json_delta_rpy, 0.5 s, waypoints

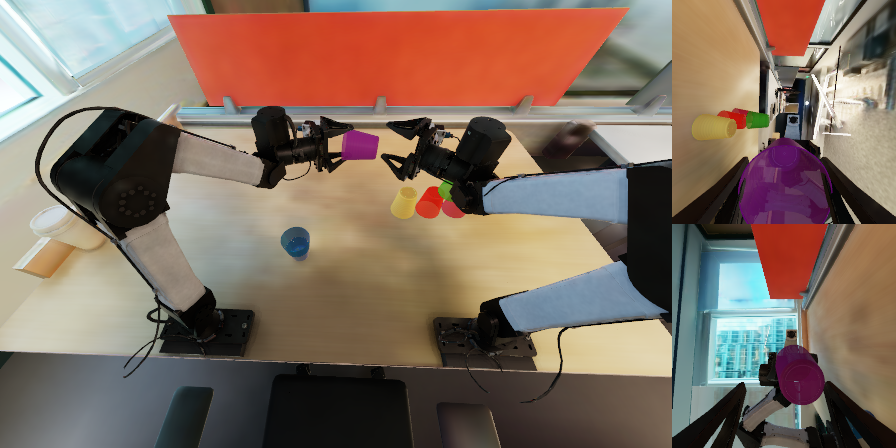R 370 -100 258, 57 82 0, -1 1 -100, 82. L 398 -4 238, 34 -94 -4, 4 -3 100, 74. Camera -86 -1 567, 58 4 -82, 4 -100 -2

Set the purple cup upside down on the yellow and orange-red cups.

{"right": {"position": {"x": 1.0, "y": 0.0, "z": -5.0}, "rotation": {"roll": -0.3, "pitch": 0.0, "yaw": 0.0}, "grip": 0.87}, "left": {"position": {"x": -0.8, "y": -1.9, "z": 7.4}, "rotation": {"roll": -0.9, "pitch": -1.4, "yaw": 0.0}, "grip": 0.73}}
